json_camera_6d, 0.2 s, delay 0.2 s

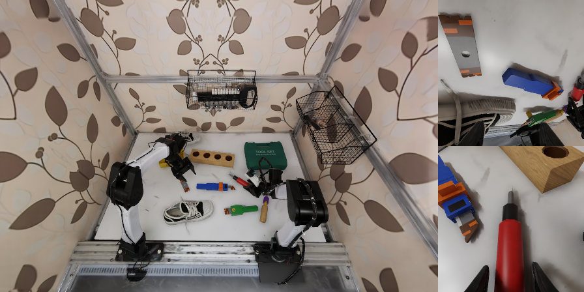R 158 213 967, -65 2 76, 59 -61 53, 45. L -154 156 914, 42 68 60, 79 -60 12, 54. Camera 912, -1 -63 -77
{"right": {"position": [0.158, 0.213, 0.967], "rotation": [-0.471, -0.793, -0.386, 0.593, -0.609, 0.526], "gripper": 0.045}, "left": {"position": [-0.154, 0.156, 0.914], "rotation": [-0.439, -0.430, 0.789, 0.795, -0.595, 0.117], "gripper": 0.054}}

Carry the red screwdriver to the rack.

{"right": {"position": [0.170, 0.205, 0.940], "rotation": [-0.476, -0.804, -0.357, 0.603, -0.593, 0.533], "gripper": 0.045}, "left": {"position": [-0.203, 0.173, 0.934], "rotation": [-0.475, -0.480, 0.737, 0.870, -0.384, 0.311], "gripper": 0.054}}
